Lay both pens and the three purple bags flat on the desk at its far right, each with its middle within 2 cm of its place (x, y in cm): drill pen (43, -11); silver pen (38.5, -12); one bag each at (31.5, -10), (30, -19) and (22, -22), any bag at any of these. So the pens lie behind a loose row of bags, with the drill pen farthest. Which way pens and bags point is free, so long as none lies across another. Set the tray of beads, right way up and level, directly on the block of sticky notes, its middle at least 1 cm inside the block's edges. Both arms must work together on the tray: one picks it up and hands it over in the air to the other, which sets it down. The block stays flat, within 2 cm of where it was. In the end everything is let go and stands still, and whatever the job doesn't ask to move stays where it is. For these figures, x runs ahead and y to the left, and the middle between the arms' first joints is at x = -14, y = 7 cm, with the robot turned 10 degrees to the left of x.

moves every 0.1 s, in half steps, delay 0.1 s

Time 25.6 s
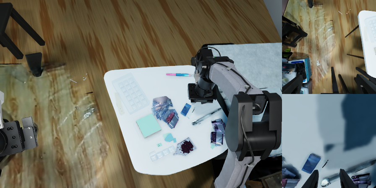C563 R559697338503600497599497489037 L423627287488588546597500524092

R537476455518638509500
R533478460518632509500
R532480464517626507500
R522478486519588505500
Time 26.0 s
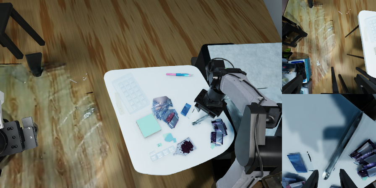C563 R564697327499600494573497432037 L423627287488588546597500524092

R513476506520556500500
R508476521520530498500
R508478521520518498500
R509478519518512499500
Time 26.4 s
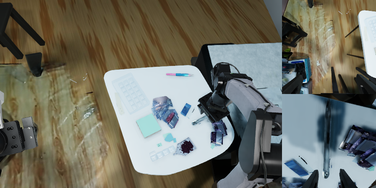C563 R565697324496600495553498415037 L423627287488588546597500524092

R509478517518508499500
R509480515516506497500
R506486511512504498500
R505494505
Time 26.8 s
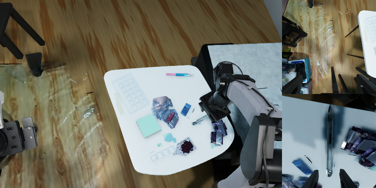C563 R565695326496600502549504413037 L423627287488588546597500524092

R504502501
R504502497
hold
hold
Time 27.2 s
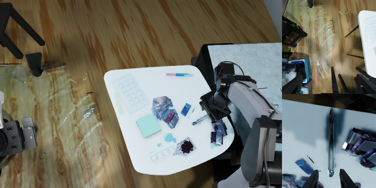C563 R566694326496600504548506413037 L423627287488588546597500524092

hold
R502516498
R502532498
R502542498
R502544502
R503542504
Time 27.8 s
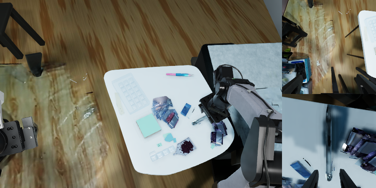C563 R566698325496600504548506413037 L423627287488588546597500524092

R503544504
R502542502
R502540502494498499500
R502534502494498499500
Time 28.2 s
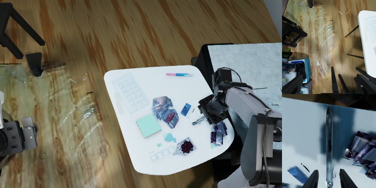C563 R566701326496600506548507413037 L423627287488588546597500524092

R502530502494498499500
R502526500494500499495
R502524498494500499495
R501522496494498499494
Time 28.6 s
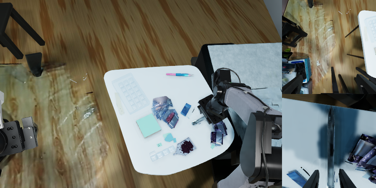C563 R566703327496600507548508413034 L423627287488588546597500524092

R501522494492498499494
R501522494492498499494
R501518494494500499494
R502508498498500498494
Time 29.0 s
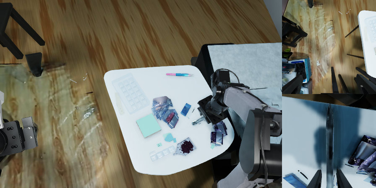C563 R566705326496600505548506412025 L423627287488588546597500524092

R500502500500498498494
R500502500500498498494
R500502500498500498494
R502502500498500500494
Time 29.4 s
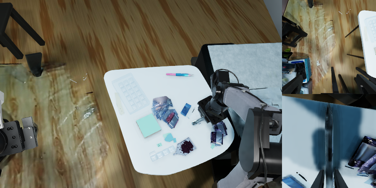C563 R566705326496600504548505412017 L423627287488588546597500524092

R500502500500500500494
R500500500500500500495
R498500502500500500495
R498500502500498500495
